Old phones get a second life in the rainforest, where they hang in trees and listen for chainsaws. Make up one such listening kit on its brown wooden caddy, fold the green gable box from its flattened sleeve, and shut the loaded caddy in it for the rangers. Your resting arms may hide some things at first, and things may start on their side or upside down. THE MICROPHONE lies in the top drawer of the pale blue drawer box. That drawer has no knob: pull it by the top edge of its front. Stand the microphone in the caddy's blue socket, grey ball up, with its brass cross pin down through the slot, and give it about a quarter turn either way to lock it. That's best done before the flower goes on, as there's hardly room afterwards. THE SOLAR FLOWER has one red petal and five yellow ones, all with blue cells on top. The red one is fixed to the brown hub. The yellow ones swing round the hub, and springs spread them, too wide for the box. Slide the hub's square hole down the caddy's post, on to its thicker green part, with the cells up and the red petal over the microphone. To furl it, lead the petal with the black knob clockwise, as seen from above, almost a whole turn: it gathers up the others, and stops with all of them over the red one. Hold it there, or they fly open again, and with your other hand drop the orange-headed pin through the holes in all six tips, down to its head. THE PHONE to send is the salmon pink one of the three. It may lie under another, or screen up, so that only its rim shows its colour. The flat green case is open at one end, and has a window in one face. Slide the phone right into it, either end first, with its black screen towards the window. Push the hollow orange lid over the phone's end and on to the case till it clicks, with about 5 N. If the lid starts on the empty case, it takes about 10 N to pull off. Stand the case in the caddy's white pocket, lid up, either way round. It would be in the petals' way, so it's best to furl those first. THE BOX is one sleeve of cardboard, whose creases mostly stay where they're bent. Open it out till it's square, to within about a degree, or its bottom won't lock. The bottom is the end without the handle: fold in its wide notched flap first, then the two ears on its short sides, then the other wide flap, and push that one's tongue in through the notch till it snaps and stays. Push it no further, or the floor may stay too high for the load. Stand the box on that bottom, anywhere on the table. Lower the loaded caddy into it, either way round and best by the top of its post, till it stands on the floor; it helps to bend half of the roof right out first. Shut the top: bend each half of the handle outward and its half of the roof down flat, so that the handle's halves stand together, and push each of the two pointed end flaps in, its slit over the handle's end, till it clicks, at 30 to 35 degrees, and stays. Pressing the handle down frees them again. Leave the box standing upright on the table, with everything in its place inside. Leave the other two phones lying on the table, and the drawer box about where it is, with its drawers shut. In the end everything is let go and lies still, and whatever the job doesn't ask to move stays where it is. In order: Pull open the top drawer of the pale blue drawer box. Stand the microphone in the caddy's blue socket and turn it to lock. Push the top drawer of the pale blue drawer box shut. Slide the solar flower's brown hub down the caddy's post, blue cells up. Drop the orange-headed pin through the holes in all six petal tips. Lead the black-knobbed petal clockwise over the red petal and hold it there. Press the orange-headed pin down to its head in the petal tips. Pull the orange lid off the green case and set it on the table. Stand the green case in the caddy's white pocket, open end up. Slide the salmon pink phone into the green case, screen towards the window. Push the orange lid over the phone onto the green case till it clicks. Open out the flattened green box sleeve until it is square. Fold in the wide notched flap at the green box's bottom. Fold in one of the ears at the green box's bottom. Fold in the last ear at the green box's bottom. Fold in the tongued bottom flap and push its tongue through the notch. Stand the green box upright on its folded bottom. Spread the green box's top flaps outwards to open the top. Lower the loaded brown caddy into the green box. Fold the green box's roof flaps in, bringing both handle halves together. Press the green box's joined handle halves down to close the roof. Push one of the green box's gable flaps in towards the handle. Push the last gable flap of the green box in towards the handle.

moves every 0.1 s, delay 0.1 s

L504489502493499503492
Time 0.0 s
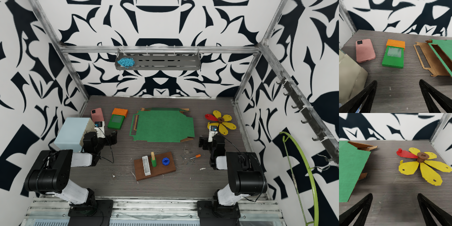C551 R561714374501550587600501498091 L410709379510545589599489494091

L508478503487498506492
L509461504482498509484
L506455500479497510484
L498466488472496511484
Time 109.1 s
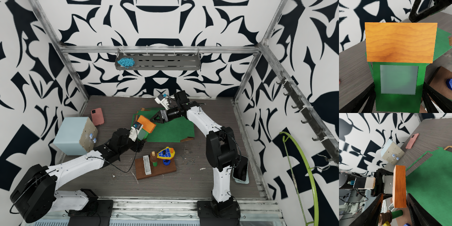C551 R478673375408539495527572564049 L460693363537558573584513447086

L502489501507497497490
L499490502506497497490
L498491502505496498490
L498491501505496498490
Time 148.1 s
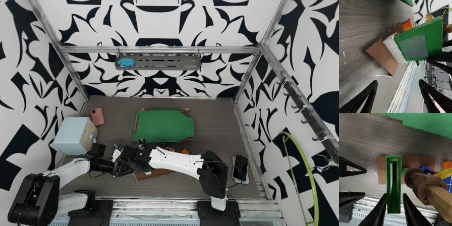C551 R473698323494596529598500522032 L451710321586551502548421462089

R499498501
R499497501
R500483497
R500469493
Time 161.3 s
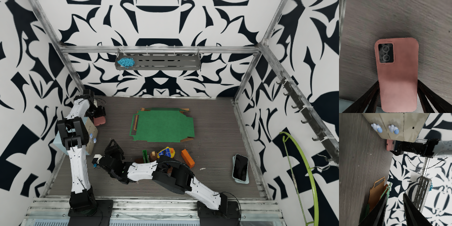C551 R426695356468520593479403514032 L381723417496597524594496533075

L518432511514508501490
L526427508516511499490
L540423500516516497490
L535426500515514497490
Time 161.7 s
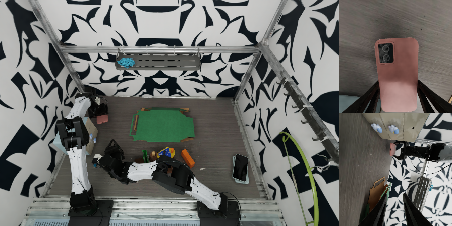C551 R426695356468520593479403514032 L388717416502596527597491524075

L526429508516511499490
L526435505515512498490
L530441495512514497490
L537440487511516496490
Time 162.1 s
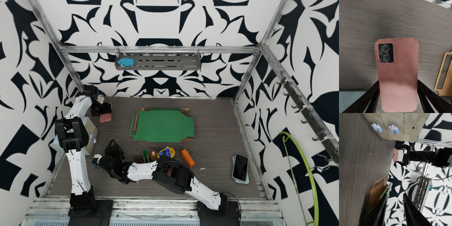C551 R426695356468520593479403514032 L397710413510595530598486513074

L530439492512513498490
L534440488512515497490
L534445482510516497490
L536450473508517496490
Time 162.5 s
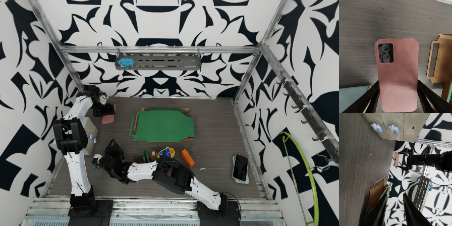C551 R426695356468520593479403514032 L405706408517595528598482502074

L528452482509514497490
L528453479508515497490
L528456476507515498490
L531459467505517498490
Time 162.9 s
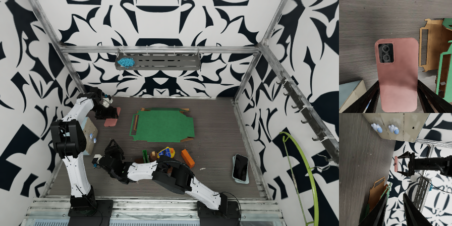C551 R426695356468520593479403514032 L412704400523594523597478491074

L527459474506514498490
L527461474506515498490
L527463472506515499490
L528467466504516499490
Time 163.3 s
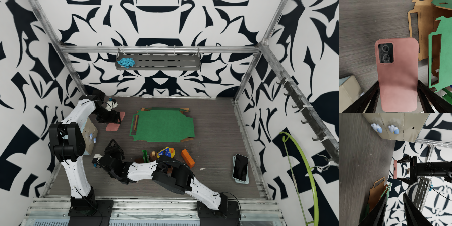C551 R426695356468520593479403514032 L418703390527595516595477479074

L525466472505513499490
L523467477506512499490
L519469481506510499490
L518470482506509499490
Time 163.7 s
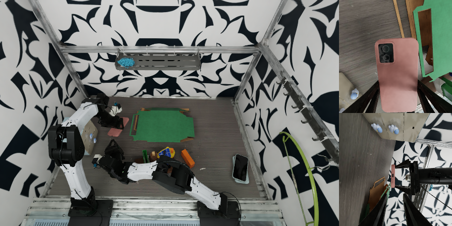C551 R426695356468520593479403514032 L424703381528596509592476470074

L517470485506509499490
L515470487506508499490
L513469490506507499490
L511470491507506499490
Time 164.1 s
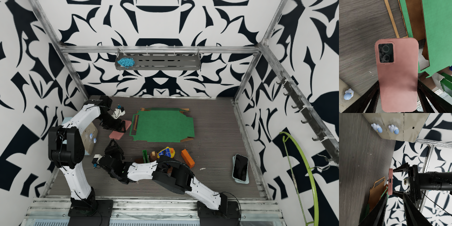C551 R426695356468520593479403514032 L428703377528596505590476464074

L511470491507505499490
L510470490507505499490
L510470492507505499490
L508470494507505499490
